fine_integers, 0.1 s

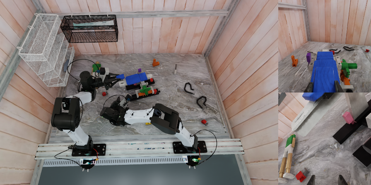R 297 112 98, 94 -3 -35, -24 -79 -56, 31. L 377 117 223, 25 -97 1, -97 -25 -2, 28. Camera -148 -5 966, 49 0 -87, -2 -100 -1
29652,11200,9765,-22004,7819,-15429,3052,37733,11712,22269,13764,-10905,14142,2753

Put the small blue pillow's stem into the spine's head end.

29650,11201,9752,-22002,7834,-15412,3020,37780,11810,20145,13981,-10845,14075,0
